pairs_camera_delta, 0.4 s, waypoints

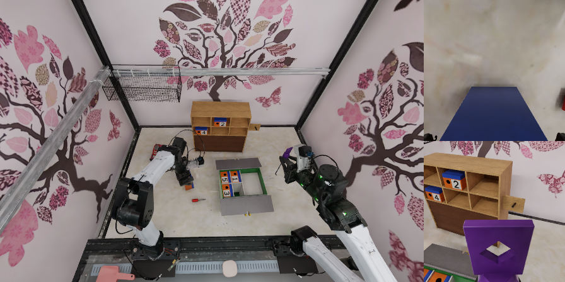R 283 67 667, -34 -56 76, 94 -27 22, 20. L -124 177 877, 25 54 80, 36 72 -60, 93. Camera 890, 1 -64 -77

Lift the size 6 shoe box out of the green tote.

R: rotation rx=+0.0 ry=-0.1 rz=-0.1 grip=-4 | L: position x=-7 y=+1 z=-4 rotation rx=-9.7 ry=-20.9 rz=+16.3 grip=+1
